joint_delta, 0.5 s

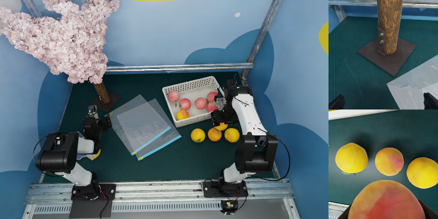R joints -3 86 76 -78 -6 -12, 262 -299 162, 3 9 -100, 16 -98 -8, 67. L joints 0 89 18 49 -7 -2, 374 326 76, 92 12 -38, 13 -99 -1, 91. Camera -194 -35 966, 56 0 -83, -2 -100 -2

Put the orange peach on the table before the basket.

R352348199658470342495
